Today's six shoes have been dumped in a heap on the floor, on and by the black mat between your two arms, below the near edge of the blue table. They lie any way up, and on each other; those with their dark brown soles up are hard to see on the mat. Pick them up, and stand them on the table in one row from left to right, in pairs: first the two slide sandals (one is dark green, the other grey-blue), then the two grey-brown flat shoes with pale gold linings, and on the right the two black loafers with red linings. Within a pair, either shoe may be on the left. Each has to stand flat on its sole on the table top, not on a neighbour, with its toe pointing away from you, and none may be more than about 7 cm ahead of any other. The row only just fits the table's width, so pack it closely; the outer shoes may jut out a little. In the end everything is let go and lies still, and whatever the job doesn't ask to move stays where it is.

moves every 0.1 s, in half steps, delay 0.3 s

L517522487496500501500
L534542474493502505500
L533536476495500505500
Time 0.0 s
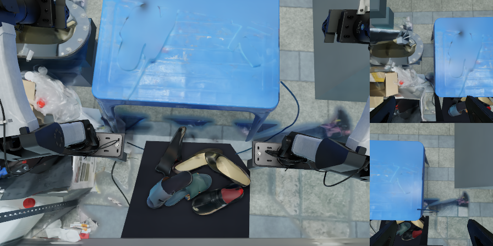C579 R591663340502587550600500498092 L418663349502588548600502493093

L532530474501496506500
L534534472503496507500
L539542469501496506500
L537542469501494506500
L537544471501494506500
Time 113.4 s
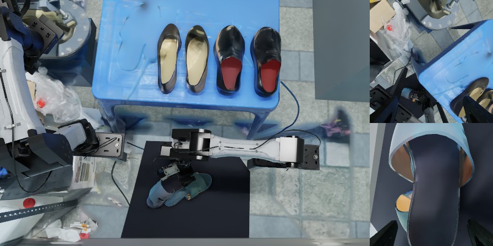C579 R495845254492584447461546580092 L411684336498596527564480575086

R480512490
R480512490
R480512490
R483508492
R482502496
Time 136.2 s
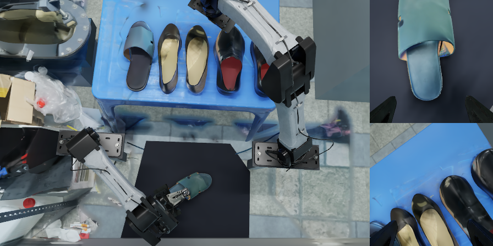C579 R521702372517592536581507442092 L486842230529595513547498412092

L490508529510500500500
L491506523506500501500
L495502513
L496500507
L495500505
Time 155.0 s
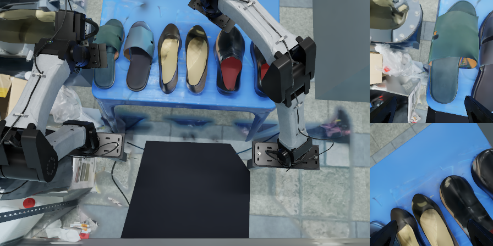C579 R521702372517592536581508442092 L426715342490594534599508508090

L510486510507500493500
L506488509507500495500
L501494504
L500496502
hold
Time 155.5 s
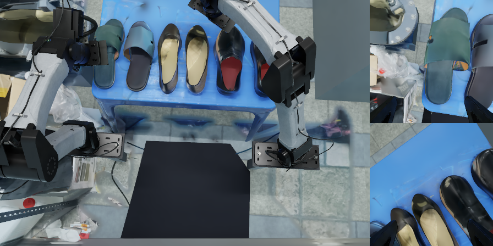C579 R521702372517592536581508442092 L428713344495593537600502508090

hold
hold
hold
hold
hold
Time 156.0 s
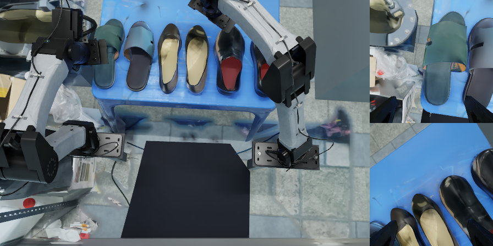C579 R521702372517592536581508442092 L428712344495592538600502508090

hold
hold
hold
hold
hold
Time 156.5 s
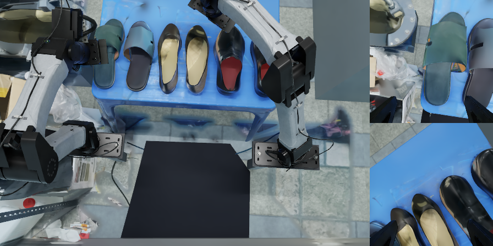C579 R521702372517592536581508442092 L428712344495592538600501508090

hold
hold
hold
hold
hold
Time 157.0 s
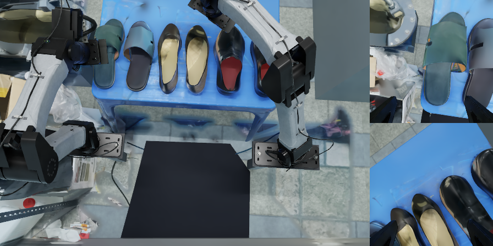C579 R521702372517592536581508442092 L428712344495592538600501508090

done
